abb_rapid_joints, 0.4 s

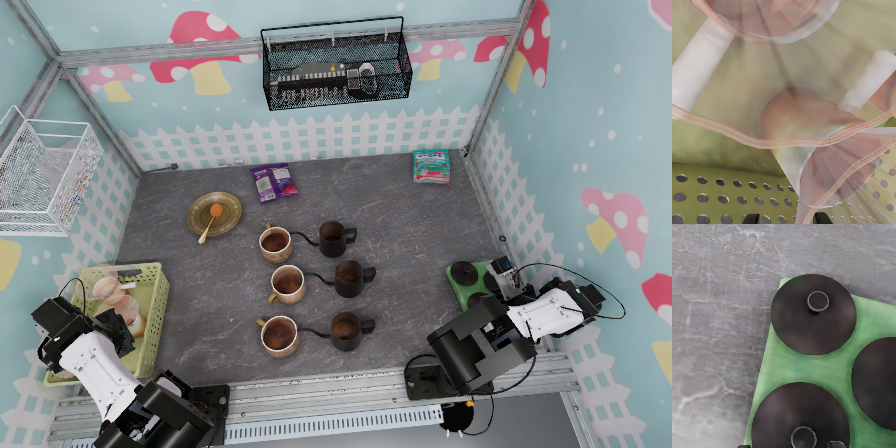R joints -71 69 42 -64 -40 -92, 158 -426 114, 60 22 -77, 35 -94 0, 36. L joints 50 51 35 -51 10 -71, 151 440 104, 38 19 -91, 79 44 42, 25. Camera -137 -48 933, 55 -3 -84, -8 -100 -2
T_ROB_R: MoveAbsJ [-70.7,68.6,41.8,-63.9,-40.2,-91.6], vmax, fine, tool0;
T_ROB_R: g_MoveTo 35.7;
T_ROB_L: MoveAbsJ [49.9,50.8,35.4,-51.2,10.1,-70.6], vmax, fine, tool0;
T_ROB_L: g_MoveTo 24.6;

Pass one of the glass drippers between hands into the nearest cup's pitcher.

T_ROB_R: MoveAbsJ [-70.7,68.6,41.8,-63.9,-40.2,-91.5], vmax, fine, tool0;
T_ROB_R: g_MoveTo 36.0;
T_ROB_L: MoveAbsJ [49.6,50.6,34.9,-48.9,10.2,-71.0], vmax, fine, tool0;
T_ROB_L: g_MoveTo 17.3;
